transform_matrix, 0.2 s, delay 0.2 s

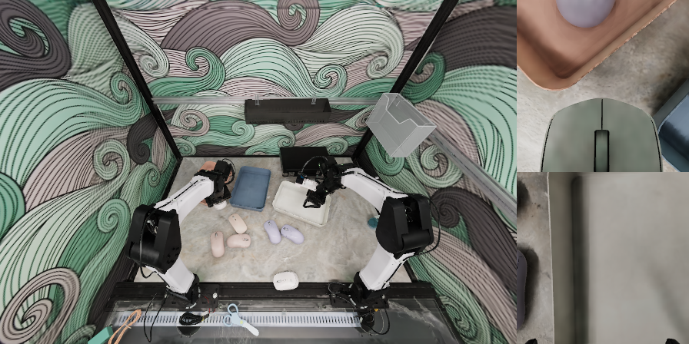R 349 -167 117, 5 43 -90, 90 -42 -15, 70. L 354 244 116, 28 17 -95, 49 -87 -1, 60. Camera -60 56 796, 65 0 -76, 0 -100 0
right matrix: 0.442 0.896 0.048 0.349 0.802 -0.419 0.425 -0.167 0.401 -0.150 -0.904 0.117; gripper: 0.070
left matrix: 0.825 0.491 0.279 0.354 0.463 -0.871 0.166 0.244 0.324 -0.008 -0.946 0.116; gripper: 0.060

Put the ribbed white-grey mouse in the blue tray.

right matrix: 0.447 0.888 0.110 0.288 0.814 -0.455 0.361 -0.150 0.370 -0.072 -0.926 0.105; gripper: 0.081
left matrix: 0.915 0.244 0.320 0.394 0.227 -0.970 0.090 0.194 0.332 -0.010 -0.943 0.116; gripper: 0.055
